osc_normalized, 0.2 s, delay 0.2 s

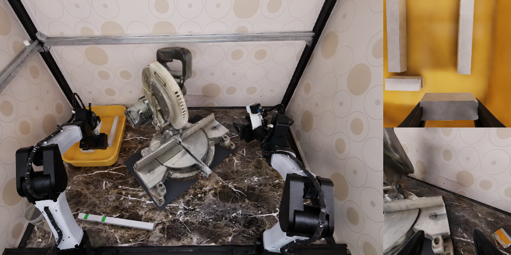R 455 -273 218, 83 49 -27, 50 -86 -1, 61. L 455 362 67, 37 5 -93, 4 -100 -3, 58. Camera -129 -65 882, 64 0 -77, -1 -100 -1

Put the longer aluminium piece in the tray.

[0.000, 0.000, 0.000, 0.000, 0.000, 0.000, -0.29, 0.001, -0.004, -0.037, 0.001, -0.001, 0.007, 0.66]
